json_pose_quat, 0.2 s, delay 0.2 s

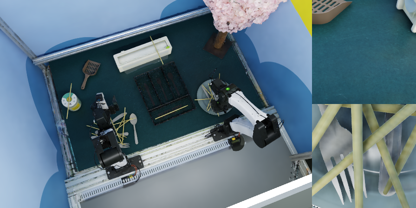R 120 -282 60, -6 -2 -100, -11 -99 2, 15. L 380 291 72, 90 -20 -39, -18 -98 9, 93. Camera -124 168 1364, 28 -10 -95, -33 -94 0
{"right": {"position": [0.120, -0.282, 0.060], "rotation": [0.010, 0.998, -0.056, -0.028], "gripper": 0.015}, "left": {"position": [0.380, 0.291, 0.072], "rotation": [0.088, 0.833, -0.048, 0.544], "gripper": 0.093}}

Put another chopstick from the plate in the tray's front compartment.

{"right": {"position": [0.120, -0.280, 0.063], "rotation": [-0.001, 0.999, -0.050, -0.019]}, "left": {"position": [0.380, 0.291, 0.073]}}
